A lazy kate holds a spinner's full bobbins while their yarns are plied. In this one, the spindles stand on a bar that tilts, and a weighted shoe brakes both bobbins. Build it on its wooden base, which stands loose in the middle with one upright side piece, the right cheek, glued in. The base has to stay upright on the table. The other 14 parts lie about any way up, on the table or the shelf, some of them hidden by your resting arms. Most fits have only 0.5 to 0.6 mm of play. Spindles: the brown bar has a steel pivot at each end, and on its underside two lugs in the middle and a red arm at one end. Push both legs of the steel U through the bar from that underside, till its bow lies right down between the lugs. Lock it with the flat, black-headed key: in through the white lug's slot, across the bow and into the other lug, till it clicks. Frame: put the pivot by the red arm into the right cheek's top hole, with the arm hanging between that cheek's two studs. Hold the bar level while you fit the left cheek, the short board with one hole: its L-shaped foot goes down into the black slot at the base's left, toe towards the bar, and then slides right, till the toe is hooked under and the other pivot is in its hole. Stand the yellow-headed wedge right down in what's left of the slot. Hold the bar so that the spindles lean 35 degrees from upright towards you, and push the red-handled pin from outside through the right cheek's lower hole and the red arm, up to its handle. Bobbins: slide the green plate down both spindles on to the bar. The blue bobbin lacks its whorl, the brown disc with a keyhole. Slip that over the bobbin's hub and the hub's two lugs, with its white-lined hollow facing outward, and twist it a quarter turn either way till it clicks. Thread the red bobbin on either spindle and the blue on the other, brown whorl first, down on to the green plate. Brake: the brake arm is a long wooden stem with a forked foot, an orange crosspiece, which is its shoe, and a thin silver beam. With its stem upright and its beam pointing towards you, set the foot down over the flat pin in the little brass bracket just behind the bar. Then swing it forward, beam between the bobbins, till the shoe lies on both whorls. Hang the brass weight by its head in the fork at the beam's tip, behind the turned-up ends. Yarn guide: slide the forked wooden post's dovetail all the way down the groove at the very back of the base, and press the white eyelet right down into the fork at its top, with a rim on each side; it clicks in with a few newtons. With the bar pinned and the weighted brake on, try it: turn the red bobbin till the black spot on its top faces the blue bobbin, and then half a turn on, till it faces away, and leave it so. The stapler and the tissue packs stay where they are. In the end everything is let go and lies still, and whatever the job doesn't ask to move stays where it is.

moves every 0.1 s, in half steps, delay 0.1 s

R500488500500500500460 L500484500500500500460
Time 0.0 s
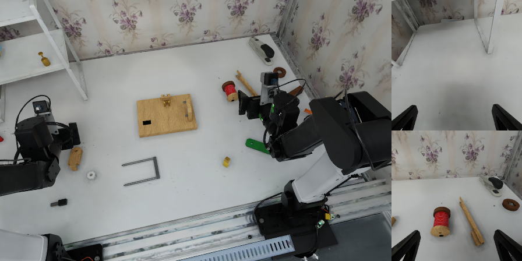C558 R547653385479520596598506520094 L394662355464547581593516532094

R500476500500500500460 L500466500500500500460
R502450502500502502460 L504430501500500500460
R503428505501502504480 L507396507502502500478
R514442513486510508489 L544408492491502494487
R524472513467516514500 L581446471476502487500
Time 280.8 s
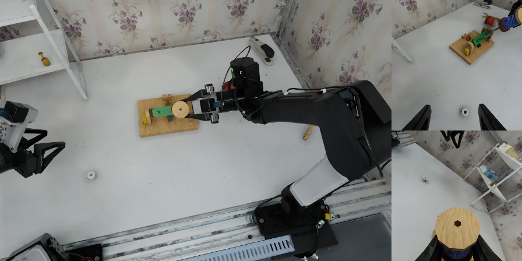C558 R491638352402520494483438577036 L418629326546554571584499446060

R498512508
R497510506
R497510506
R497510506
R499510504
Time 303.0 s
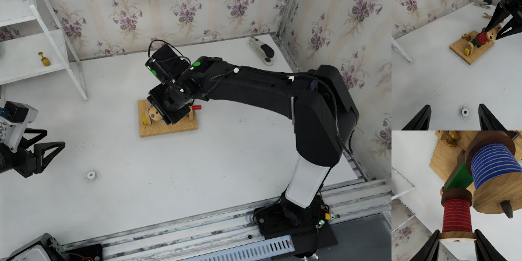C558 R473646357452584525560552440044 L418629326546554571584499446060

R498512510
R498514512
R498516512
R498514510
R499508506
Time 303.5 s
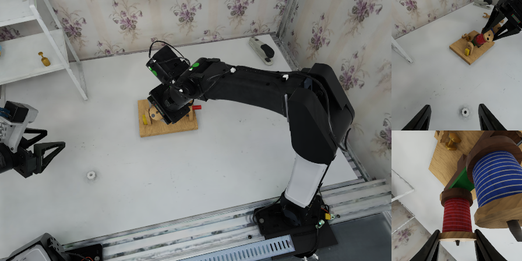C558 R473648359452584525560553440044 L418629326546554571584499446060

R500504502
hold
hold
R500502500500500500514
R500502500500500500513
R500500500500500500512
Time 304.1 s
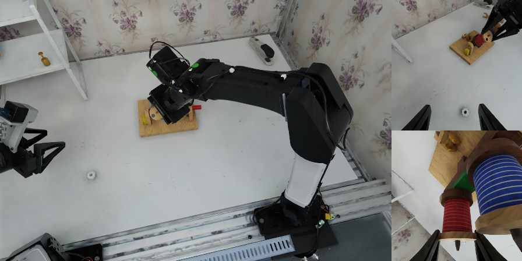C558 R472649359452584525560553440055 L418629326546554571584499446060

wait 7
R509490496
R516476491
R525466488
R529454487
R539440487502500500500
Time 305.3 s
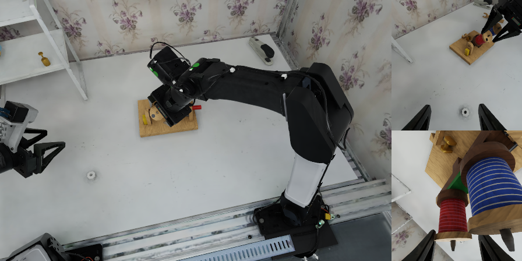C558 R475649359453585524561551439055 L418629326546554571584499446060

R547438487503500496500
R572436485503500493500
R592434485505498487500
R623430487506498481500
R646434483505498474500
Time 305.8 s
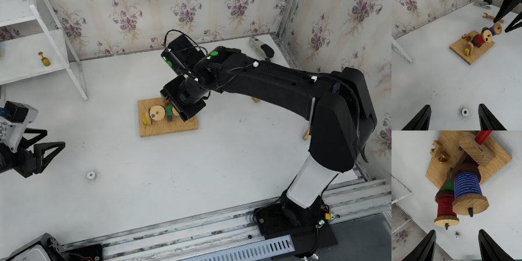C558 R486641357457587524563548439055 L418629326546554571584499446060

R662448483504496470500
R671460482505494466500
R674474483503494462500
R677488481502492460500
R677504481502490458500
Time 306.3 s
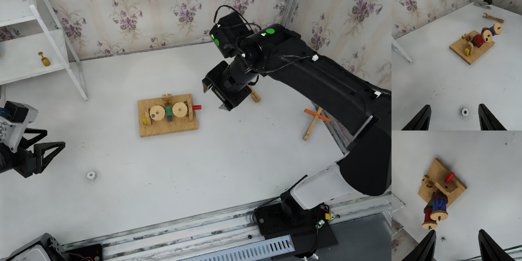C558 R516632358471592527568540439055 L418629326546554571584499446060

R674512483502490458500
R670520486502488460500
R664524493502486460500
R659534498504486460500
R654540503504484460500
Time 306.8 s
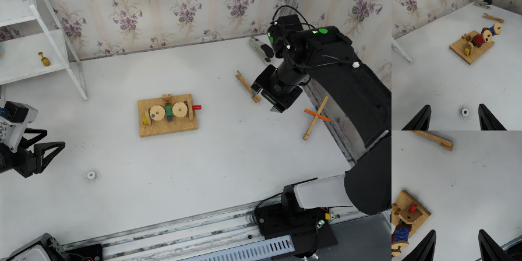C558 R554638358494597525575522437055 L418629326546554571584499446060

R648546512506484460500
R644548524510484461500
R637554531511484463500
R633560538511484463500
R616560543510486467500
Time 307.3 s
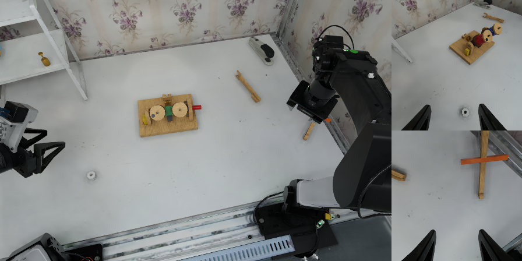C558 R580650358509597524579508439055 L418629326546554571584499446060

R601558544510486469500
R573548545513488476500
R554542545512490480500
R534520537513494486500
R521502529511496488500
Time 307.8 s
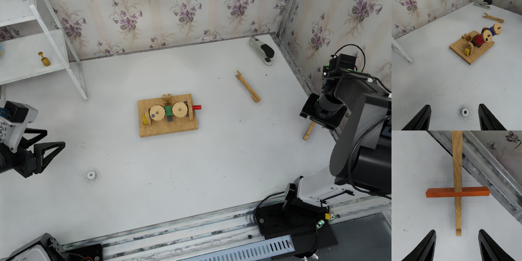C558 R594664362518595525583499444055 L418629326546554571584499446060

R515490519510500492500
R511488514507500493500
R509490508505502495500
R507492505503502494500
R507492503
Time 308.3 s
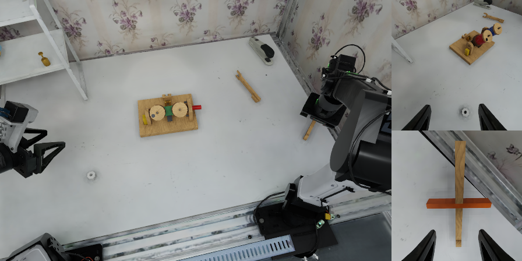C558 R596665364521594529583498445055 L418629326546554571584499446060

R504494503
R502494502
R500496502
R500496502
R500496502
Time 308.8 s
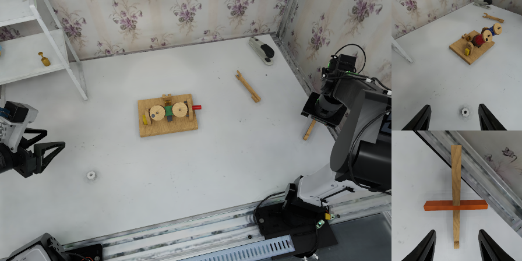C558 R597665364522593529583497444055 L418629326546554571584499446060

R500496502
R500496502
R500496502
R500496502
R500496502
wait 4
R502504502502500502477
R503510505504498503477
R502516509506496503487
R502522509505496505500
R501534506503496505500
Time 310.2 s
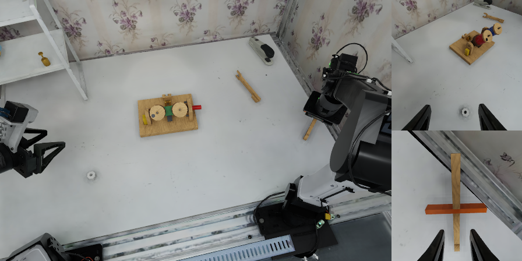C558 R598664366523592531583498444033 L418629326546554571584499446060

R501542504499494504500
R499546504497494504500
R500540502495494505500
R498536502497496506500
R500536502497496504500
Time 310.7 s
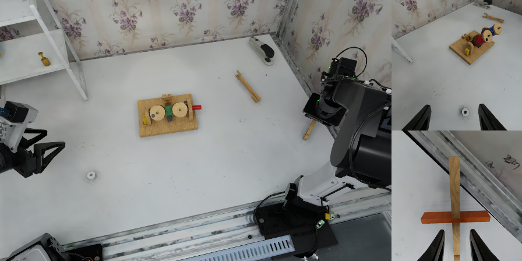C558 R599667367523591533583500444033 L418629326546554571584499446060

R498540502495496503500
R498542500495496505500
R496540497495494505500
R497534495495494505500
R495528495495494505500
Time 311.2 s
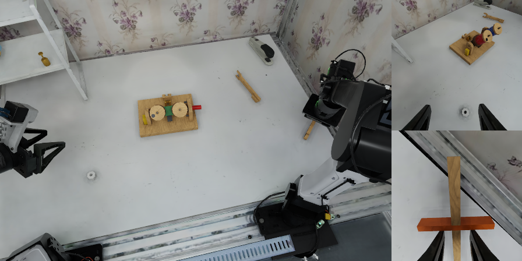C558 R600670369523591534583500444033 L418629326546554571584499446060

R495526493495496505500
R493526493493496505500
R493526493493496505500
R493526493493496505500
R493520493495496503500
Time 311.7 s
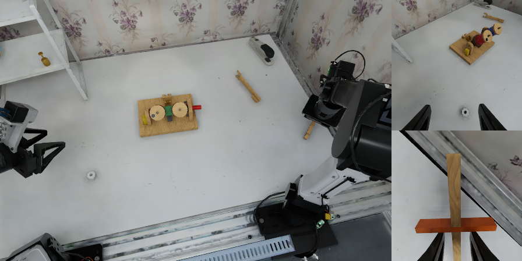C558 R600671369522592533583500444033 L418629326546554571584499446060

R495512493
R499506496
hold
hold
hold
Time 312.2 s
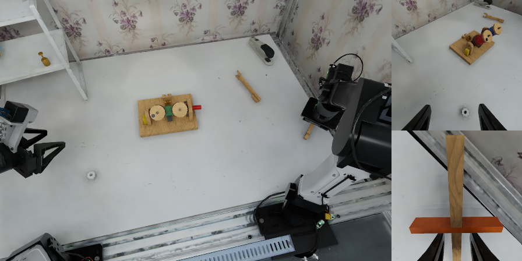C558 R599673368521592532584500445033 L418629326546554571584499446060

hold
R498500500500500500467
R498500500500500500467
R500500500500500500487
R500500500500500500491
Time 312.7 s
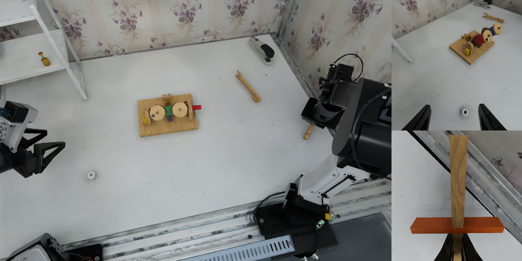C558 R599673368521592532584500445010 L418629326546554571584499446060

R500500500500500500491
R500500500500500500491
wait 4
R500490500 L514484503502506500472
R500478500 L528468503502512498472
R500468500 L555438509505522497485
R500458500 L575416511505530495500
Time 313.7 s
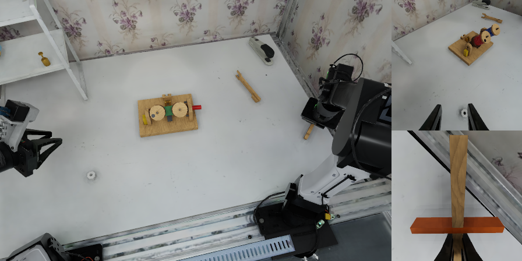C558 R599673368521593532584500445010 L421626326549553570582500443033

R500448500 L601400514505540493500
R501442504 L614396512504544491500
R494432509504496499491 L628400511504548489500
R486428511506492499491 L634406512504550489500
R455426522509474504491 L640420511504552489500
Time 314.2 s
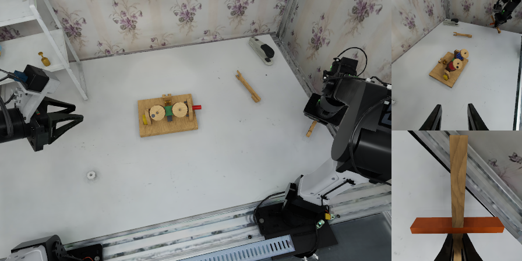C558 R599666367520593531584500446010 L444606330570547553559503419033

R424430532513458507491 L646428516506556489500
R384434541518438510491 L647446520508556489500
R361438542522426510491 L648456523511558488500
R348434536526418513491 L635474520512554488500
R344432529530416514491 L623484518514550489500
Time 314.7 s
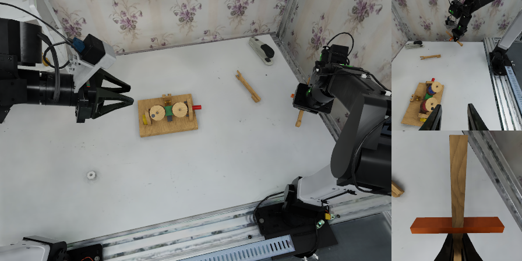C558 R579657373502590543597508479010 L474598334588542521523502403033

R342432514532414514491 L597492513514540491500
R340430506534414515491 L582494508516534491500
R341428492534412515491 L550490504514522492500
R341430479535412517491 L528486501514514492500
R346428464535412517491 L514482501511508494500
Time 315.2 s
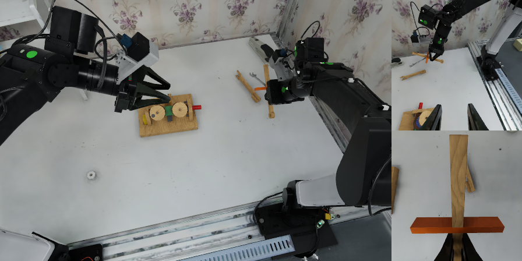C558 R553649374472582549595516528010 L488600335592540506505504400033

R348424454537414519491 L510482500509506496500
R355422439539414520491 L510486500507506495500
R359422428539414522491 L508486500507506497500
R368422415540414524491 L508492500505504497500
R374422406540414526491 L506496499
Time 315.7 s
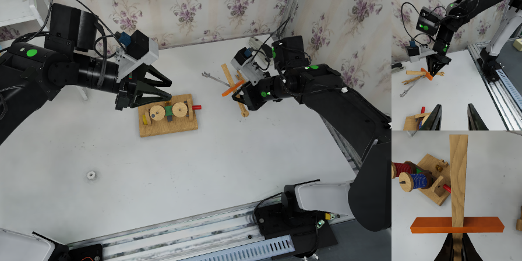C558 R524637362437567538561513578010 L489598336593537505503508400033

R390422397539418528491 L504502499
R401422393537420528491
R420428399535428527491 L500504500
R433434405532436526491 L500504500
R450444421526448523491 L500504500
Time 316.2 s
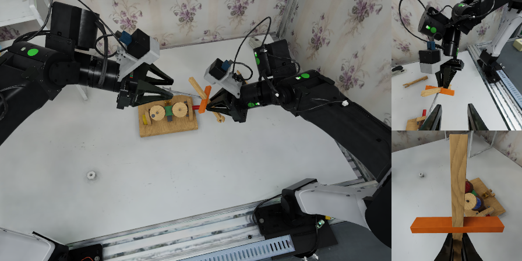C558 R507627345416552516518500598010 L489597336593537505502509400033

R460452431521456520491 L500504500
R475464452515470515491 L500504500
R486472469510482512491 L500504500
R492476478506488509491 L500504500
R493478482504490509491 L498504500
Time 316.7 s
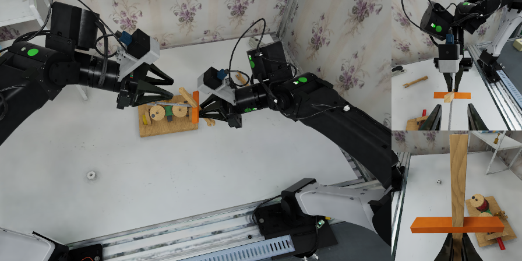C558 R502623339412546506503494600010 L489597336593537505502509400033

R493480484504492509491 L498504500
R495480485505492507491 L500504500
R494484487503494507491
R496488491501496504491
R497494495
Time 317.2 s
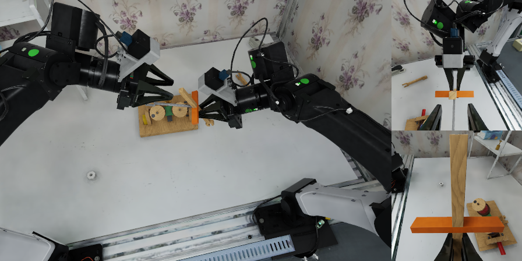C558 R502621337410544504501492600010 L489598335593537505502508400033

hold
hold
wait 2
L512504500500500502500
L524508503499500504500
L522508504
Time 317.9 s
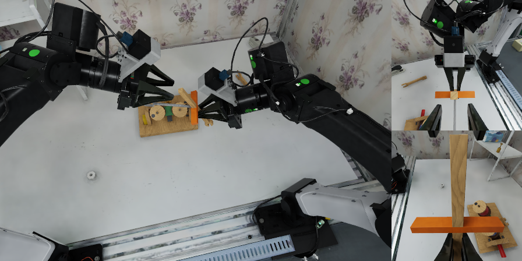C558 R502621336410543503500491600010 L491598335593537503501508400033

L520508510
L516504513504496503500
L518502512506496501500
L512502511
L512502511
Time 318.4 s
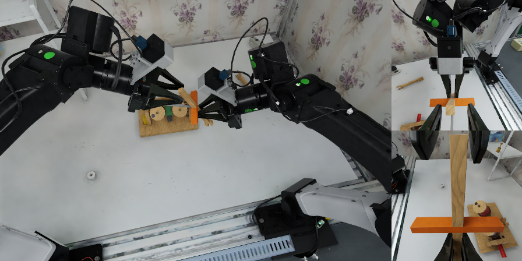C558 R502621336410543503500492600010 L495600335592538502500507400033

L512506511
L514508511
L516510511
L510506512
L506504511
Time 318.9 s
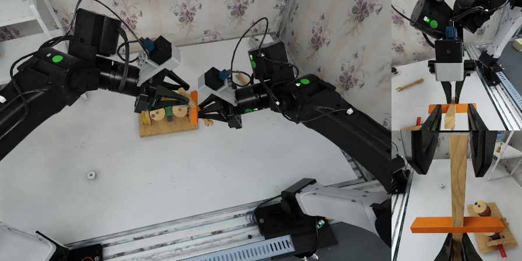C558 R502621336410543503500492600010 L498601335592538503500508400033

L500500510
L498500508
L498502508
L498502508
L499502506
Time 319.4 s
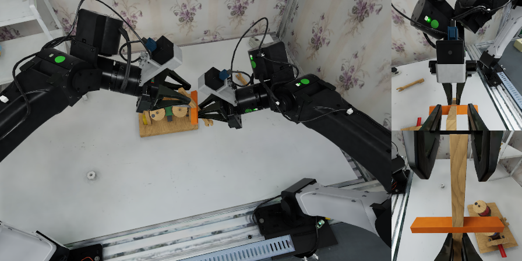C558 R502621336410543503500492600010 L498601336592538504501508400033

L499502504
hold
hold
hold
hold
